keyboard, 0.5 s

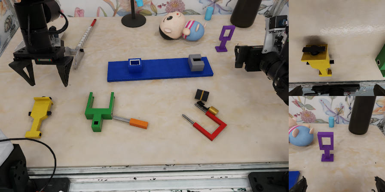R 332 379 498, -1 26 96, 100 -3 2, 93. L -262 387 369, -2 94 -34, 100 1 -3, 90. Camera 481, 0 77 63, 100 1 0

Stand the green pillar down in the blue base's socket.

L> d58 r5 s2 i5
